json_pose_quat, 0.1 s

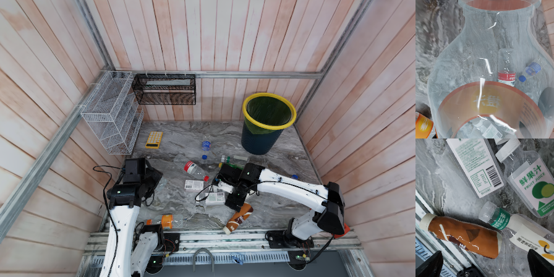R 147 -51 138, 5 5 -100, 88 -47 2, 87. L 209 300 213, 57 -7 -82, 69 -50 52, 56. Camera -110 87 895, 62 -2 -78, -3 -100 1
{"right": {"position": [0.147, -0.051, 0.138], "rotation": [0.007, -0.856, -0.515, -0.033], "gripper": 0.087}, "left": {"position": [0.209, 0.300, 0.213], "rotation": [0.176, 0.832, 0.467, 0.241], "gripper": 0.056}}

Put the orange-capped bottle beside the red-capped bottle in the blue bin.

{"right": {"position": [0.150, -0.095, 0.138], "rotation": [0.020, -0.931, -0.362, -0.029], "gripper": 0.091}, "left": {"position": [0.262, 0.248, 0.253], "rotation": [0.234, 0.833, 0.385, 0.321], "gripper": 0.017}}
